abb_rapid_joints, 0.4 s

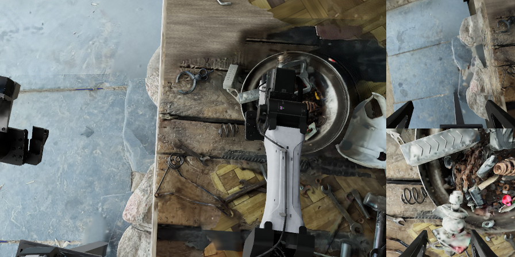R joints 4 116 101 -69 0 -6, 415 -205 118, 11 0 -99, 16 -99 2, 54. L joints 13 77 97 -83 6 12, 279 277 307, 46 1 -89, -1 -100 -2, 95. Camera 186 -79 1068, 20 4 -98, 19 -98 0
T_ROB_R: MoveAbsJ [3.7,115.9,101.2,-68.9,0.4,-6.0], vmax, fine, tool0;
T_ROB_R: g_MoveTo 53.7;
T_ROB_L: MoveAbsJ [13.1,77.1,96.9,-82.9,5.6,12.3], vmax, fine, tool0;
T_ROB_L: g_MoveTo 94.5;

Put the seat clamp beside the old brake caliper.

T_ROB_R: MoveAbsJ [12.8,116.9,100.7,-68.5,1.0,3.4], vmax, fine, tool0;
T_ROB_R: g_MoveTo 12.6;
T_ROB_L: g_MoveTo 94.6;
